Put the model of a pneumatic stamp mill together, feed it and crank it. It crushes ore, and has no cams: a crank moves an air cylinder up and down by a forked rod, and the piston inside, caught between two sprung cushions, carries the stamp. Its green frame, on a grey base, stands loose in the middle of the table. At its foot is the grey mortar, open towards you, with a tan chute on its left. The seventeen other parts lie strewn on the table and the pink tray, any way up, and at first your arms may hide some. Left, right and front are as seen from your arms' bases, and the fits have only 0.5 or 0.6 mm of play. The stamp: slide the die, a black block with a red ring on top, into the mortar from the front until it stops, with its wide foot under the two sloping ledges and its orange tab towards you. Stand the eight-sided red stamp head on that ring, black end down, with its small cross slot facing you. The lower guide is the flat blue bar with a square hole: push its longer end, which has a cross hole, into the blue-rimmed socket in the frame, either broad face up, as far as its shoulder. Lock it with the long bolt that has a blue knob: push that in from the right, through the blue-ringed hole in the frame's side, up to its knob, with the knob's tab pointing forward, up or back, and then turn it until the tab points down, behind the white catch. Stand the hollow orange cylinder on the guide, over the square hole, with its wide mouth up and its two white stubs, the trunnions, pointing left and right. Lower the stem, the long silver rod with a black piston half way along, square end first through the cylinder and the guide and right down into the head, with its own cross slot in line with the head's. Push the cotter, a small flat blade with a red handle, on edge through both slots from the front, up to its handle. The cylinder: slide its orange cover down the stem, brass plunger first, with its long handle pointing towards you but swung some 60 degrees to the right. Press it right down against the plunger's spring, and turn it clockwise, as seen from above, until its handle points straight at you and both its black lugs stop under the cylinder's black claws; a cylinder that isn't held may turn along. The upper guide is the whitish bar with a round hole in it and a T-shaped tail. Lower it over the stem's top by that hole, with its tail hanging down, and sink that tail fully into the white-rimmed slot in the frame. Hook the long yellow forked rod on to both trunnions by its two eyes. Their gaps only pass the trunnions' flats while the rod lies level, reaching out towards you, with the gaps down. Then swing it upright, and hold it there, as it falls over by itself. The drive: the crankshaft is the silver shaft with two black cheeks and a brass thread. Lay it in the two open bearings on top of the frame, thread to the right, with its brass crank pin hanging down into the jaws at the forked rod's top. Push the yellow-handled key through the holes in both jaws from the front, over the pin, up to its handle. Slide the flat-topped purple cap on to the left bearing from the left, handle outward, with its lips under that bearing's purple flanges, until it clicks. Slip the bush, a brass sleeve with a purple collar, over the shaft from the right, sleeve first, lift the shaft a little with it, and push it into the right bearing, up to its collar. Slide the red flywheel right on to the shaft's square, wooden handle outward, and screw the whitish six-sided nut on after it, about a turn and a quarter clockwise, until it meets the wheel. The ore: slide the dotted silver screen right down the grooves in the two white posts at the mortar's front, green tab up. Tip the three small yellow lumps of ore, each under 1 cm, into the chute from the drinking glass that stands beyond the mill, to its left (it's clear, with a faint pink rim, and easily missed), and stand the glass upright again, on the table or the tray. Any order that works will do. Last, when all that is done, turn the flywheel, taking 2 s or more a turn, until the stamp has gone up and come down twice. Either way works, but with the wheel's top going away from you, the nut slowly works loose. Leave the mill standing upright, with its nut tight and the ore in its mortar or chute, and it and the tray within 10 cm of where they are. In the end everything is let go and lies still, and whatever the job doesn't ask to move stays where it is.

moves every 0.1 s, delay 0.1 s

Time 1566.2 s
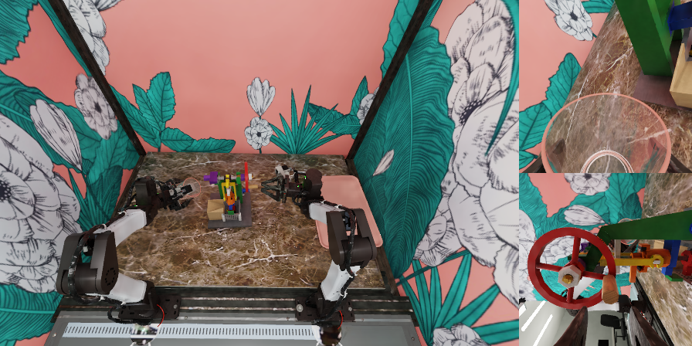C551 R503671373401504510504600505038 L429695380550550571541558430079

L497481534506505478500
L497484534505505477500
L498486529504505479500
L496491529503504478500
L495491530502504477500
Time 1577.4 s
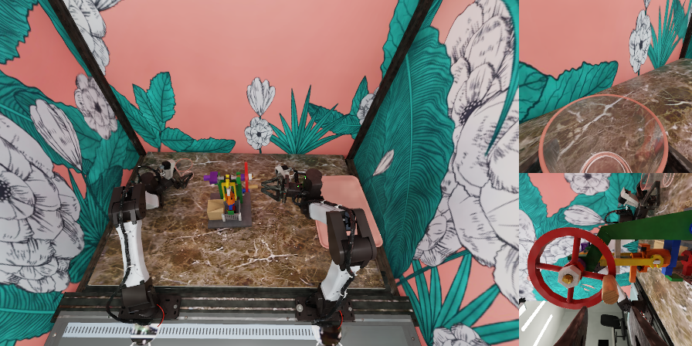C551 R503671373401504510504600505038 L412713422566505575575501434091

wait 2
L497498495
L494496490
L489497485
L487497481
L486492481
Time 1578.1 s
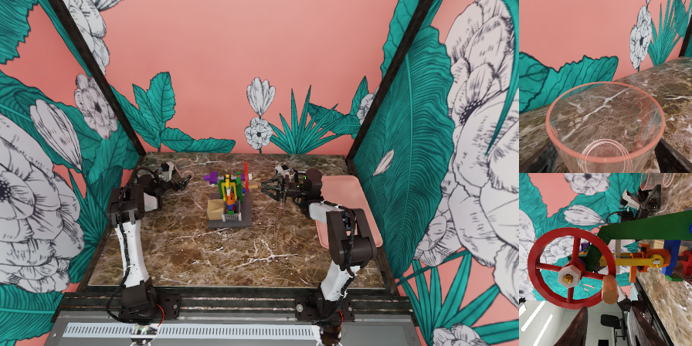C551 R503671373401504510504600505038 L409716420566507575575498434091

L486487481503501501500
L488483482504502502500
L490481483504502502500
L493481486504501501500
L495480488504501501500
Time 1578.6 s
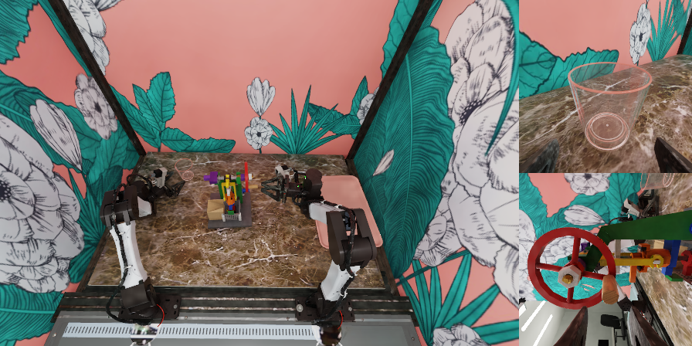C551 R503671373401504510504600505038 L402718413566508575575497434091

L497480490504501502500
L497480491504501502500
L496480491504501501500
L497481493504501501500
L497480493504501502500
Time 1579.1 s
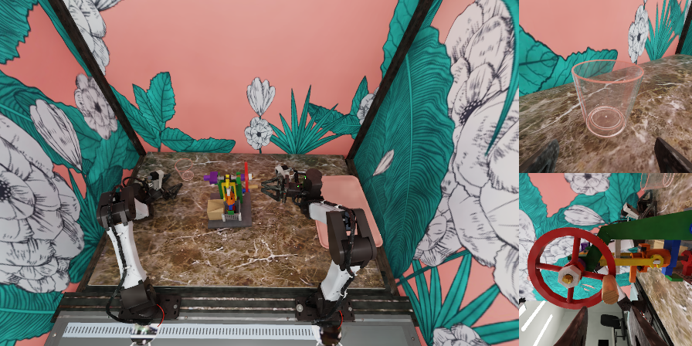C551 R503671373401504510504600505038 L400718410566508575575497434091

L497480493503501502500
L499480495503501502500
L500481497503501502500
L502483498503500501500
L502484498503500501500
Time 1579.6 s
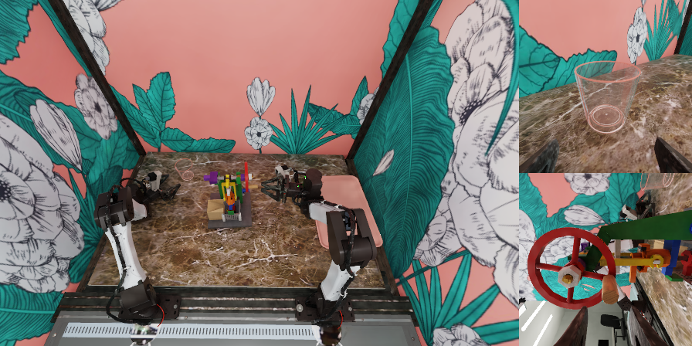C551 R503671373401504510504600505038 L399717408566507575575498434091

L502484498503500501500
L502484498503500501500
L502484498
L502484498
L502484499
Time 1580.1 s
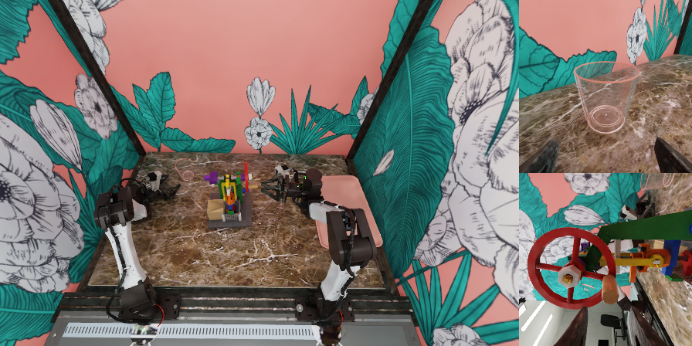C551 R503671373401504510504600505038 L399717408566507575575498434091

L502484499
L501485500
L501487500
L501488499
L501488499
L501488499
L501488500
L501488500
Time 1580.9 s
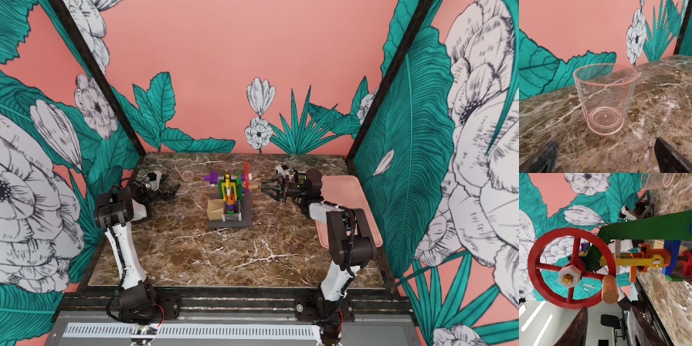C551 R503671373401504510504600505038 L399716408566507575575499434091

L501489500
L501491500
L501492500
L501493500
L501492500
L501493500
L501492500
L501492500
L501493500
L501493500
L501492500
L501493500
L506489498498501500460
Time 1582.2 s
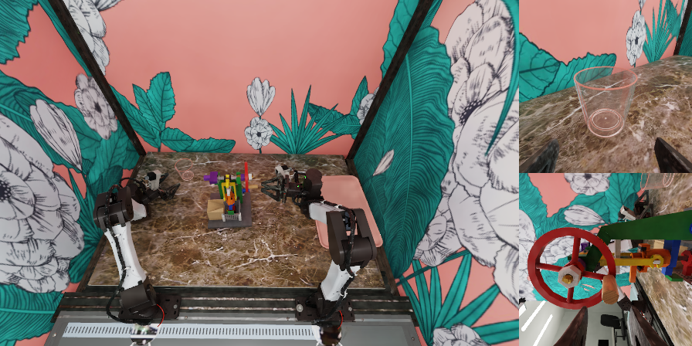C551 R503671373401504510504600505038 L399715408566506575575499434091

L510486496495502499460
L519480488493502498460
L526478481491502499477
L529483480491502499486
L530485479491502499500
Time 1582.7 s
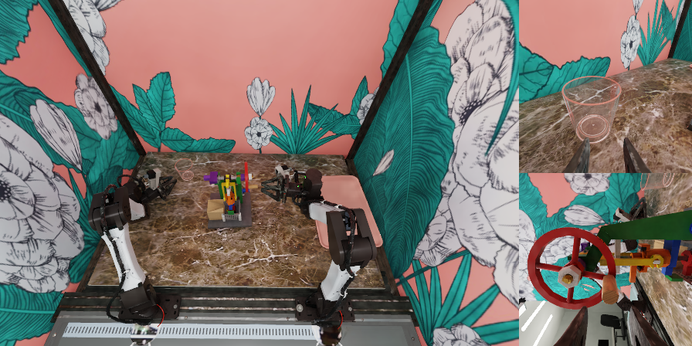C551 R503671373401504510504600505038 L403708403568509573573495432032

L529488478490501499500
L530490475488501499500
L532488474488502499500
L532487475488502499500
L531490474487502498500
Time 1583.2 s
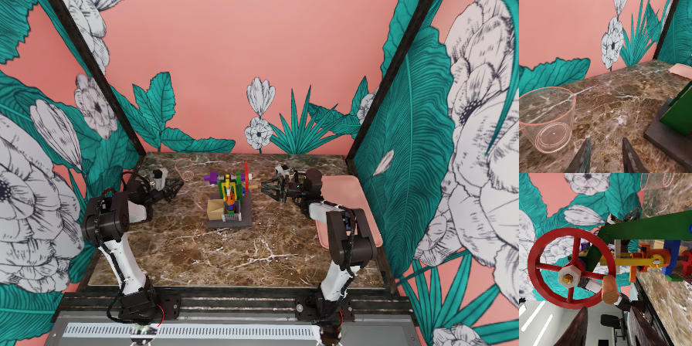C551 R503671373401504510504600505038 L416699394571515569570487430031

L531492473486502498500
L531493472485502498500
L531493472485502498500
L531493472484501498500
L530494471484501498500
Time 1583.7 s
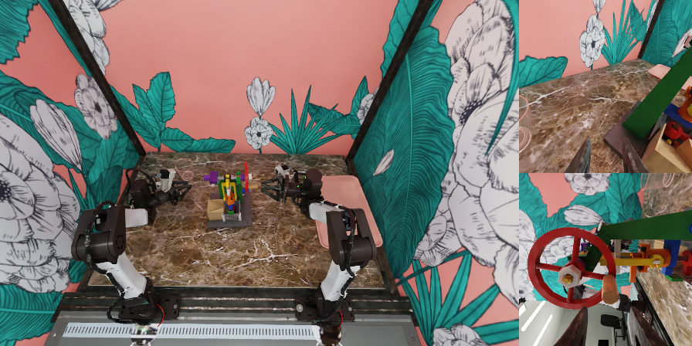C551 R503671373401504510504600505038 L428691384575520563566479428031

L530495471483501498500
L529495471484501498500
L529495472484501499500
L529496472484501499500
L532483474486502498500
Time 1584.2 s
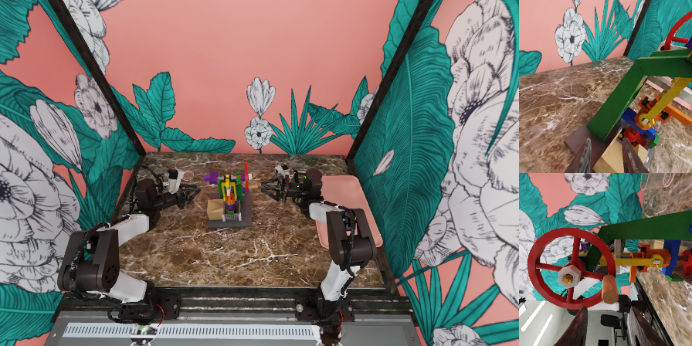C551 R503671373401504510504600505038 L441682373579525556562469427031

L535470476488502498500
L534470476489502498500
L531471478489501499500
L522483482489499499500
L521489482487499500500
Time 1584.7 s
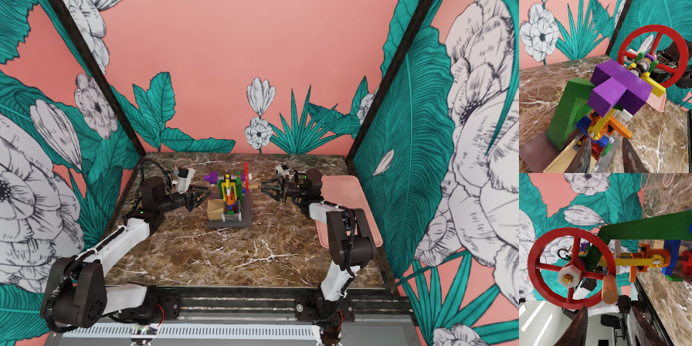C551 R503671373401504510504600505038 L455669363583527548555461426031

L523489480487500500500
L519488485490500500500
L519485484492500500500
L518485485492499500500
L514489489493499500500
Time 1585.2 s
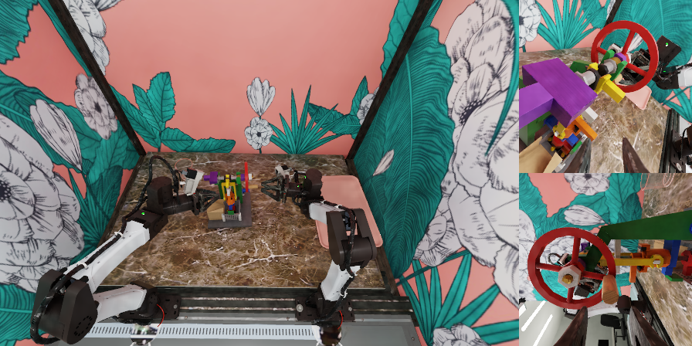C551 R503671373401504510504600505038 L464665356585531542552452429031

L513487489494499500500
L512488490494498500500
L511488491495499500500
L512486491496499500500
L509487494497499500500
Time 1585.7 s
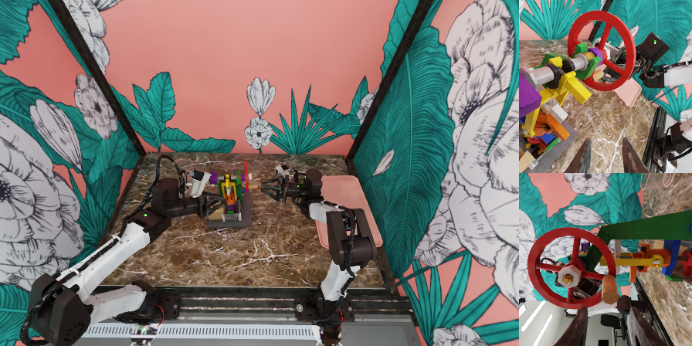C551 R503671373401504510504600505038 L470662350586533538550447432031

L508489494
L507489495498499500500
L504491497
L503493499
L503497499500499500500
